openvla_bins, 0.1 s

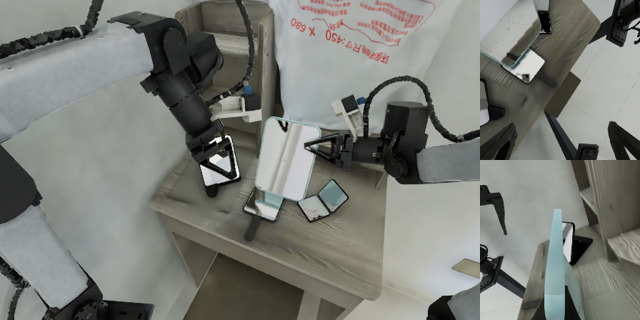R 160 -33 566, -91 -11 39, 40 -31 86, 10. L -26 3 473, 50 74 45, 19 41 -89, 92. Camera 555, -4 -71 -71

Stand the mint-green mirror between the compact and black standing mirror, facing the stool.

127 127 137 128 129 128 0 128 128 128 128 128 128 255
